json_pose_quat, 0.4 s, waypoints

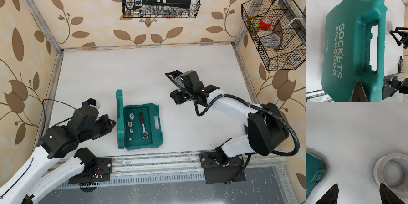R 316 -121 114, 54 32 -78, 51 -86 0, 59. L 131 173 204, 49 -51 -71, 8 -78 62, 0. Camera -175 31 917, 49 -3 -87, -6 -100 0
{"right": {"position": [0.316, -0.121, 0.114], "rotation": [0.086, -0.910, -0.248, -0.321], "gripper": 0.059}, "left": {"position": [0.131, 0.173, 0.204], "rotation": [0.307, 0.916, 0.119, 0.229], "gripper": 0.000}}

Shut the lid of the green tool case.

{"right": {"gripper": 0.060}, "left": {"position": [0.137, 0.090, 0.187], "rotation": [0.251, 0.935, 0.101, 0.231]}}
